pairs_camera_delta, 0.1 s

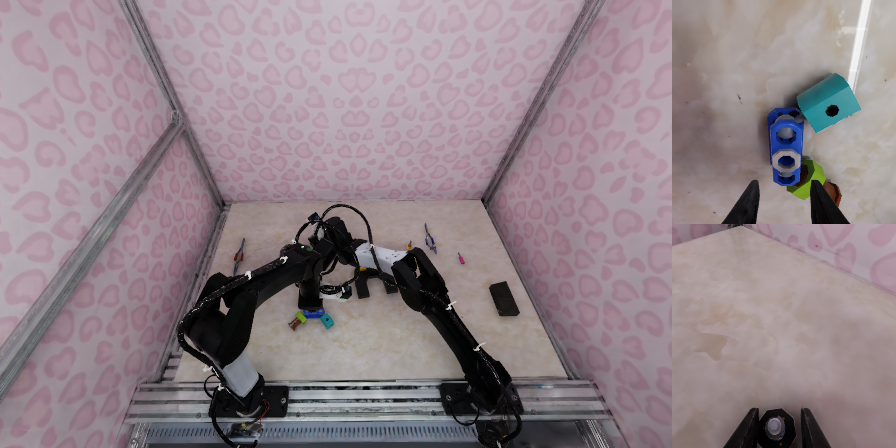R -85 52 1062, -61 -13 78, 70 -54 46, 27. L -71 245 854, 1 66 75, 2 75 -66, 35. Camera 872, -1 -66 -75

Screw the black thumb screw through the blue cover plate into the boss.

R: position x=-2 y=-3 z=-2 rotation rx=-0.1 ry=+0.3 rz=+0.1 grip=-1 | L: position x=+0 y=+0 z=+0 grip=+1
